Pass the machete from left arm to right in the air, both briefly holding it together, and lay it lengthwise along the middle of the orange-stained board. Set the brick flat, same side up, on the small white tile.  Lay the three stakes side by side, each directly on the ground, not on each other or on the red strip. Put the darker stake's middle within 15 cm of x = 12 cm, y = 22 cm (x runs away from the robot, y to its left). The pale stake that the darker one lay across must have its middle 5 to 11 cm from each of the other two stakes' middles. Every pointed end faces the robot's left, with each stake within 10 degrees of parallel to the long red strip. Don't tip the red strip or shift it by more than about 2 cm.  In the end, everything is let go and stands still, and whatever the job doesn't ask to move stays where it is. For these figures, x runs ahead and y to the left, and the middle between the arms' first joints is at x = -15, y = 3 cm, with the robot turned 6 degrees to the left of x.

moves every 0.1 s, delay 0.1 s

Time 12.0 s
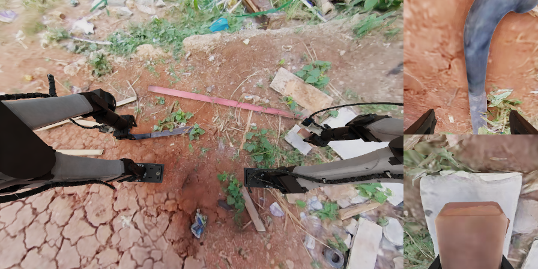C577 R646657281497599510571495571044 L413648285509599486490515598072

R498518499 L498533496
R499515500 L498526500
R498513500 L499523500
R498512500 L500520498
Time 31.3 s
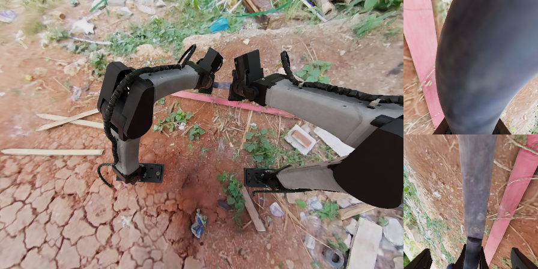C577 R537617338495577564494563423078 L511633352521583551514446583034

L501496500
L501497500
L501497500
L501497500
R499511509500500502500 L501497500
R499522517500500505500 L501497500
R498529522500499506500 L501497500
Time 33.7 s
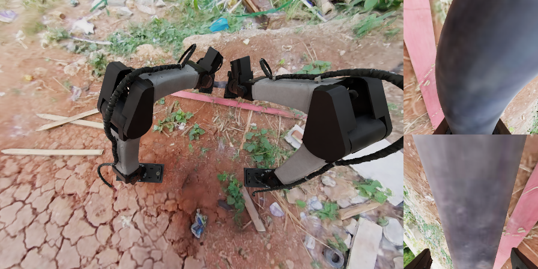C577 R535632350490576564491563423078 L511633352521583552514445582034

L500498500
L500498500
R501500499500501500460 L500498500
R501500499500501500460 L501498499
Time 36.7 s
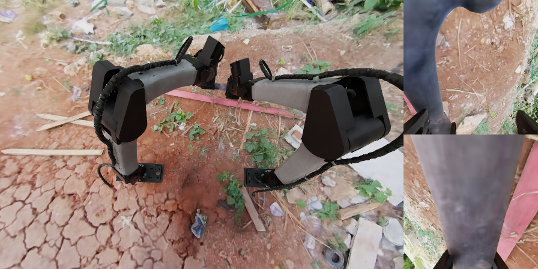C577 R537635348493579560490560420037 L514621356528575560508436577084

R494489507505497502490 L487543484489501510500
R494488508505498502490 L484532477489501510500
R493488508505498502490 L482521469489501510500
R494488508505498503490 L477509461488501510500
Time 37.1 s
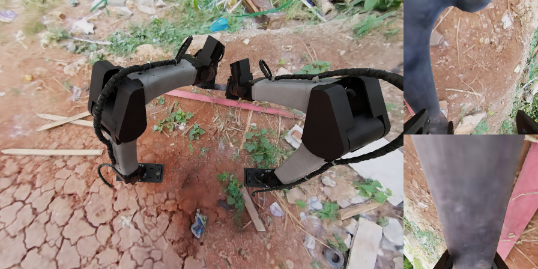C577 R537635347493580560490559420037 L514618356528574561507435576084

R494488508505498503490 L473506456487501511500
R494488509505498503490 L477523461486501512500
R493488508505498503490 L481544467485501514500
R494488508505498503490 L484562473483501515500
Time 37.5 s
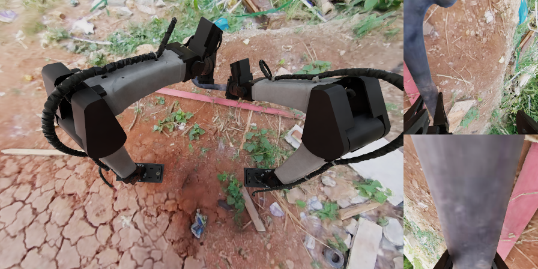C577 R537635347493580560490559420037 L511603351531570564504432573084

R494488508505498503490 L483569476482501516500
R494488508505498503490 L484566478483501516500
R493488508505498503490 L485564479484501515500
R493488508505498503490 L485563480485501515500
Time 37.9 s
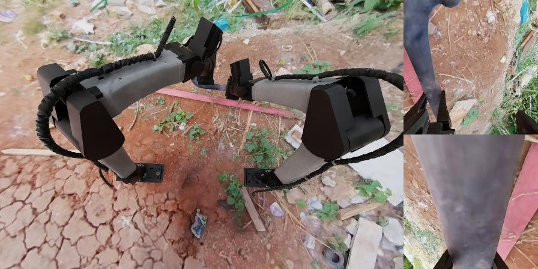C577 R537635347493580560490559420037 L511604350531571563504433574084

R493488508505498502490 L485563480485501515500
R499487508505498503490 L485563480485501515500
R506486509504499503490 L485563480485501515500
R513485509503499503490 L485563480485501515500
R519483510503500503490 L485563480485501515500
R524482509503500504490 L486558482486501514500
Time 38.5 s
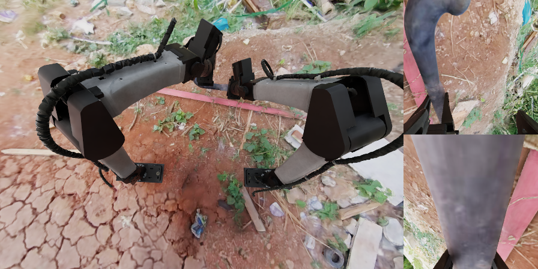C577 R541636348493580559488558420037 L510607348529574561506435576084

R525479507503500504490 L489548486488501511500
R528476506502499504490 L492534490492501508500
R529472507503499504490 L495521494495501506500
R531467508504499505490 L496517496496501505500
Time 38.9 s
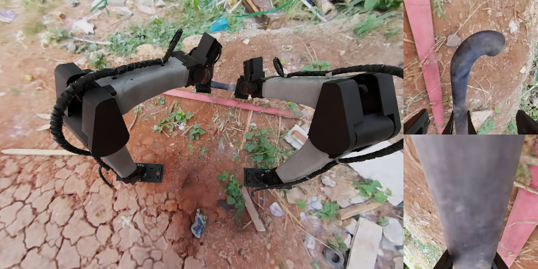C577 R553638348495583556484554417037 L508615346525579556510441580084

R532465509504499505490 L496517496496501505500
R532466509504499505490 L483518495494499506500
R532467509504498504490 L471519494493498508500
R531466511504498504490 L450520492490496510500
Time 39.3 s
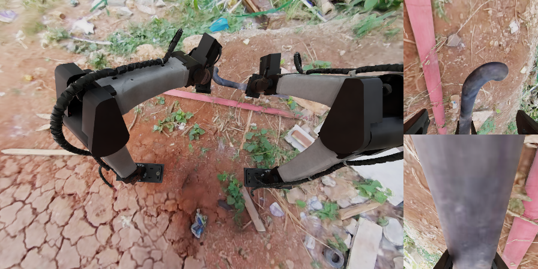C577 R567637348496585552479551416037 L507617345523581554510442581084

R531463514505498504490 L433516492489494511500
R531461516506498504490 L417508493489492511500
R532462515506498504490 L413502492489492511500
R532466512505498504490 L413502489488493511495
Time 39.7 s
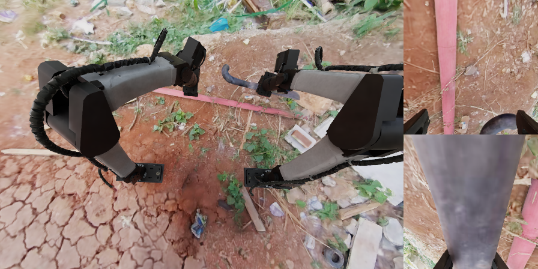C577 R579635348497586551475548416037 L488622344511587548508451587084

R532469511504498504490 L414506486487494512495
R532472510503498504490 L414510483485494512495
R532475510503497504490 L413511481485494512500
R533480508502497505490 L413510481484495512500
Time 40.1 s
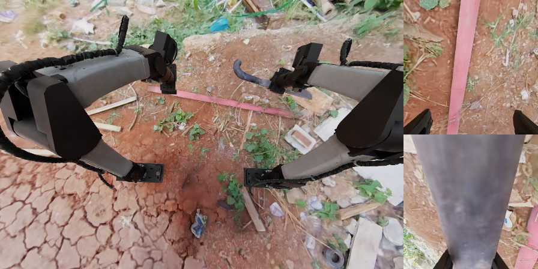C577 R594629349498586551470548417037 L458623344496592539501461592078

R533486506500497505490 L413508480484495512500
R532490504499498505490 L414507481485495512500
R531490504499498505490 L414507481485495513500
R531489504500498505490 L414507481484495513494
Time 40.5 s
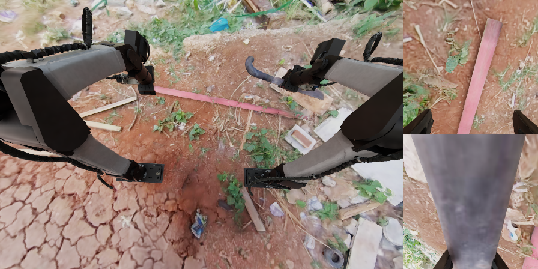C577 R608629349499588548466544417037 L430625341484595528495471595078

R531488505500498505490 L414508482483495513494
R532489504500498505490 L414510484483494512495
R532489503500498505490 L415514483482494512500
R532491502500498506490 L415516481481494511500
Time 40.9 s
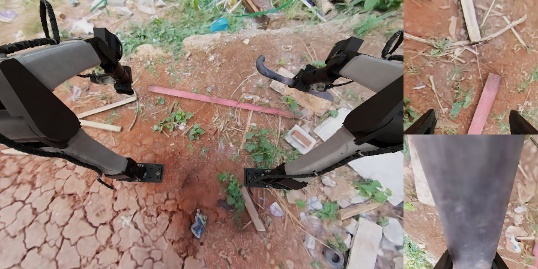C577 R620629349499589545462542417037 L406624340473594520489476596071

R532492501499498506490 L416515481480495511500
R531492501499498506490 L416513482480494511500
R530493500500498506490 L416513481480494511500
R527495500500498506490 L416514479480494510494
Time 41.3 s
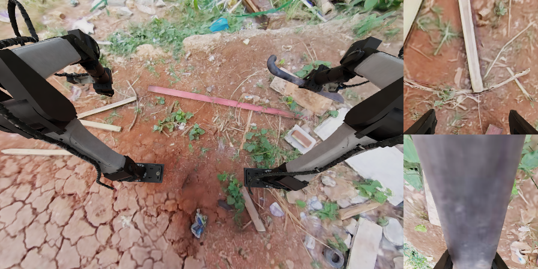C577 R636630349500591542458538418037 L376627339460591505480486597071

R526498500500498506490 L417515477480494509494
R521501502499498506490 L420519476480494508495
R517503503499498507490 L424524476480494508500
R510505504500498507490 L438530476480495506500
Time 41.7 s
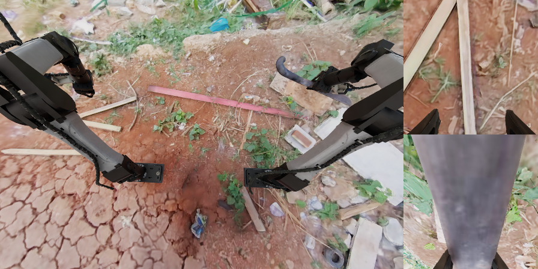C577 R647633348500592539455535418037 L348630338450586492471493595064

R506506505501497506490 L450534476481495505500
R502508505502497506490 L464536477484497502500
R501508508503496505490 L472536479487499500500
R499508510504496505490 L478538480490500499500
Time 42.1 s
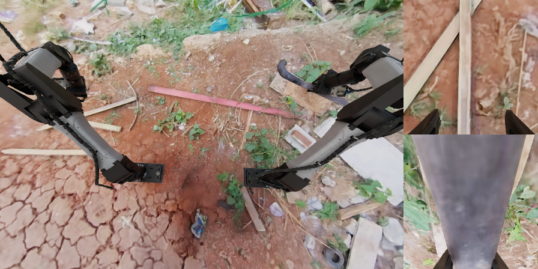C577 R651639348498593537453532417037 L335639335447582481467500594064

R498508512504496504490 L480540482492501499500
R497500511505497504490 L486532486493501499500
R497493510506497503490 L492525487493501499500
R496486510506497503490 L497520488493500498500
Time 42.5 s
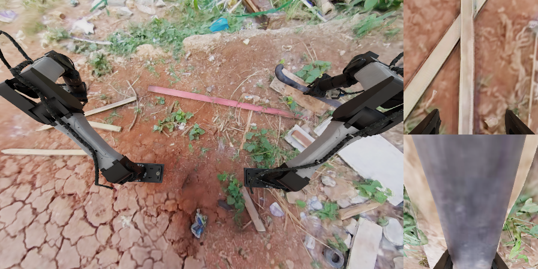C577 R651645348497594535453529417037 L330644333446582480467501594064

R496484511507497502490 L499517488493500498500
R496485510506497503490 L500517487493500498500
R496485510506497503490 L500517487493500498500
R495485509506497503490 L500517486492500498500
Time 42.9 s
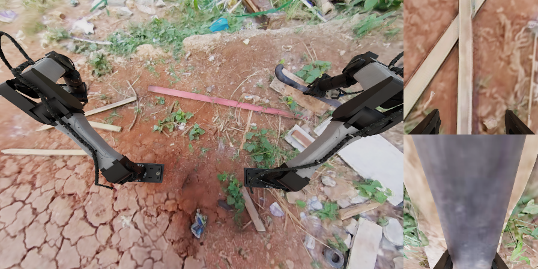C577 R652645349497594535453530417037 L330644334446582481468501595064

R495485509506497503490 L500517486492500497500
R495486508506497503490 L501517486492500497500
R495486508506497503490 L501517486492500497500
R495486508506497503490 L501517486492500497500
R494486508505497503490 L501517486492499497500
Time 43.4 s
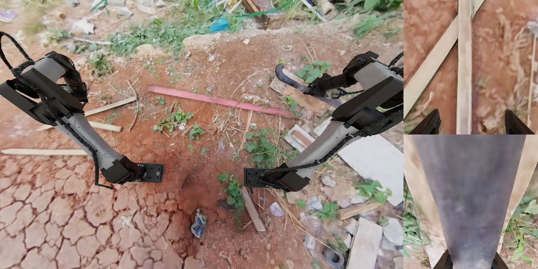C577 R652645349497593536454531417037 L330644334445582481468501595064

R494486507505497504490 L501517486492499497500
R494486507505497504490 L500514488494499498500
R494486507505497504490 L499509489495499498500
R494486507505497504490 L498506491496500499500
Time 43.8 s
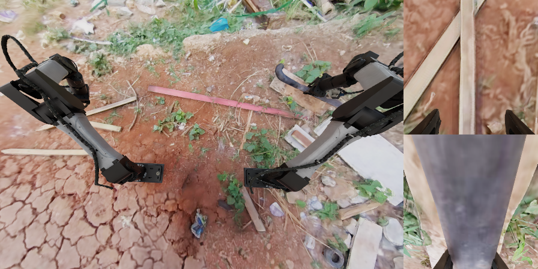C577 R652645349498593536454531417037 L330647333446582479468503595064

R494486507505497504490 L498506490496500499500
R495487506505497503490 L499506490496499499500
R496491504503498502490 L499506489495499499500
R497494502 L499505490496499499500
